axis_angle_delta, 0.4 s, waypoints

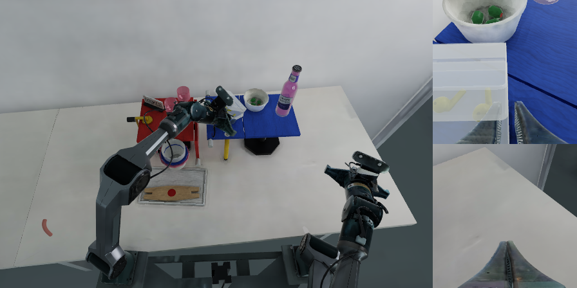R 197 -418 251, 71 -44 -55, -51 -86 2, 0. L 444 -76 200, 38 -64 -66, -86 -51 -1, 14. Camera -123 11 916, 54 -3 -84, -4 -100 1

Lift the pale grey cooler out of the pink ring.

right position: 0.0 0.0 0.0; rotation: -0.52 -0.85 0.03 0.1
left position: -1.7 2.3 2.6; rotation: -0.02 0.97 0.24 0.1; gripper: 1.3
